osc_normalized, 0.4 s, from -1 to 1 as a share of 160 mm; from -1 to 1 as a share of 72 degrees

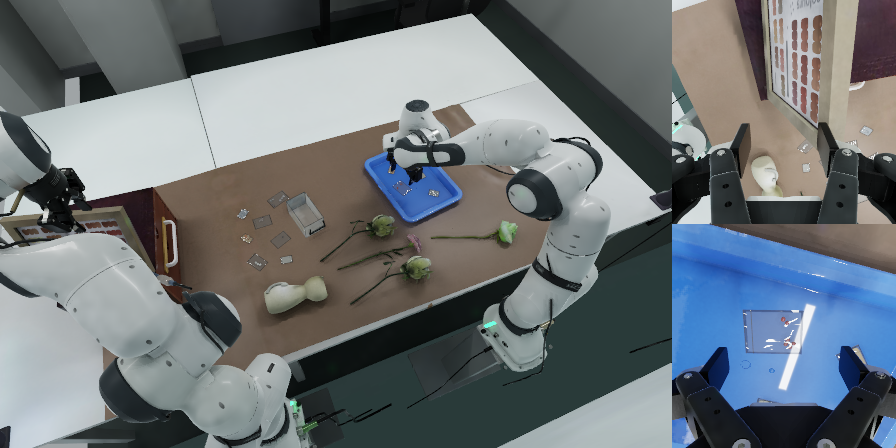R 593 -285 63, -2 -2 -100, 93 37 -2, 88. L 473 630 465, 0 0 -100, 96 -27 0, 55. Camera -121 250 1150, 48 -18 -86, -35 -94 0

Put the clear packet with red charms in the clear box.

[-0.003, 0.010, -0.182, 0.000, 0.000, 0.000, -1.00, 0.000, 0.000, 0.000, 0.000, 0.000, 0.000, -0.25]
